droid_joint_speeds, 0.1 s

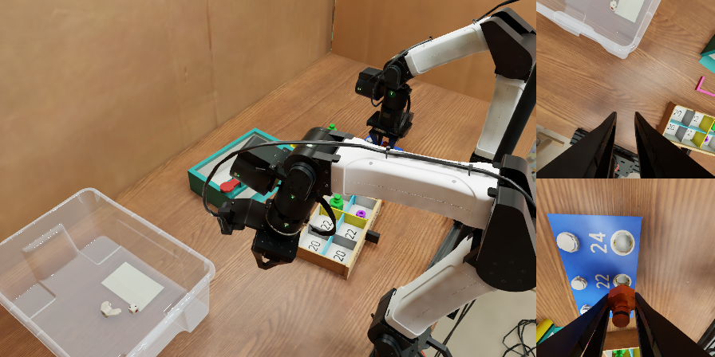R joints -2 94 57 -54 0 88, 271 -264 65, -1 0 -100, -100 0 1, 30. L joints 10 69 64 -68 -4 -17, 239 303 193, 26 12 -96, 45 -89 1, 24. Camera -44 666 779, 46 -60 -66, -79 -61 0

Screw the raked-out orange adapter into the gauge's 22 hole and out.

[0.00, 0.00, 0.00, 0.00, 0.00, 0.00, 1.00, -0.02, 0.00, -0.01, 0.00, 0.00, -0.01, 0.74]
